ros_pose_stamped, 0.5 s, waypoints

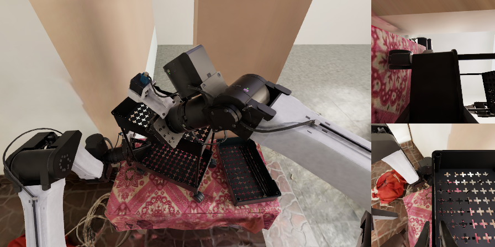R 310 115 316, 32 70 -64, 91 -41 0, 15. L 430 183 65, 29 -96 -3, -2 -4 100, 53. Camera 29 28 625, 69 1 -72, 1 -100 0
right_pose: {position: {x: 0.3097, y: 0.1149, z: 0.3158}, orientation: {x: -0.758, y: -0.493, z: -0.358, w: 0.231}}
right_gripper: {position: 0.0147}
left_pose: {position: {x: 0.4297, y: 0.1834, z: 0.0653}, orientation: {x: 0.711, y: 0.095, z: 0.112, w: 0.688}}
left_gripper: {position: 0.0529}

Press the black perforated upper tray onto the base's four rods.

right_pose: {position: {x: 0.2982, y: 0.0934, z: 0.3433}, orientation: {x: -0.758, y: -0.493, z: -0.358, w: 0.231}}
right_gripper: {position: 0.0421}
left_pose: {position: {x: 0.4291, y: 0.1855, z: 0.0650}, orientation: {x: 0.711, y: 0.100, z: 0.113, w: 0.687}}
left_gripper: {position: 0.0669}
